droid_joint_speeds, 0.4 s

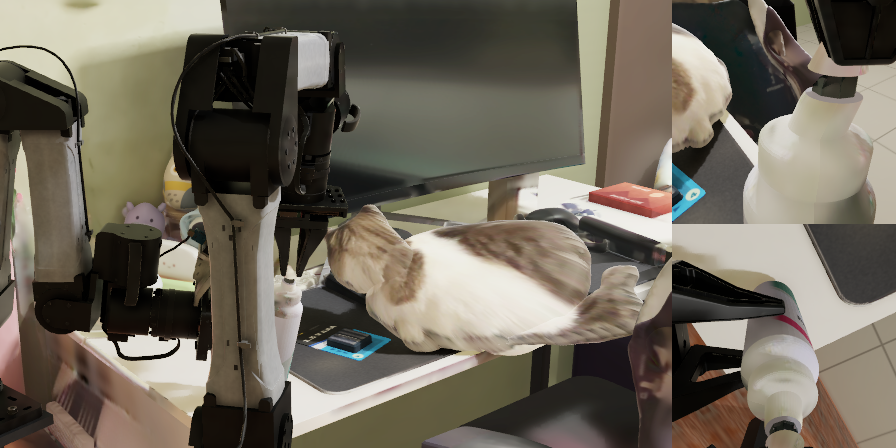R joints 28 91 86 -81 -8 -20, 245 -75 187, -1 15 -99, 75 -66 -11, 15. L joints -51 100 10 81 -8 6, 247 -40 105, 72 -67 -14, -69 -71 -12, 41. Camera -550 -797 578, 73 61 -30, 64 -77 0

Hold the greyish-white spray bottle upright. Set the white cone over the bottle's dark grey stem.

[0.02, 0.00, 0.00, 0.01, 0.00, 1.45, 0.91, 0.00, 0.01, 0.00, 0.03, 0.01, 0.01, 0.70]
